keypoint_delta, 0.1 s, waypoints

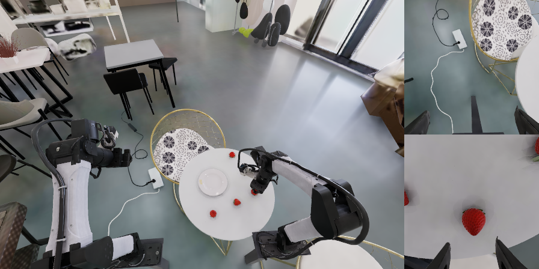R 266 773 349, -1 100 0, 63 1 78, 48. L -337 531 356, -1 88 48, 100 -1 5, 92. Camera 837, -1 74 68, 100 1 0

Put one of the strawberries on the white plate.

R499507500507499501498499496
